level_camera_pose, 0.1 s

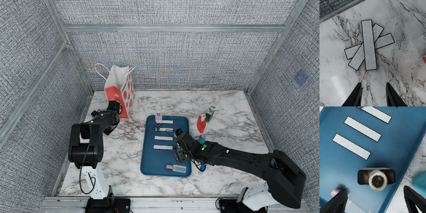R 106 812 363, -23 85 46, 89 0 45, 84. L -325 847 520, -47 84 26, 49 0 87, 37. Camera 896, -1 78 63, 100 1 0
R526703341477585546589500545084 L419712380453584526549500587037

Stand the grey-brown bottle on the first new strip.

R526703341477585546589500545085 L415711381447581524541499591037
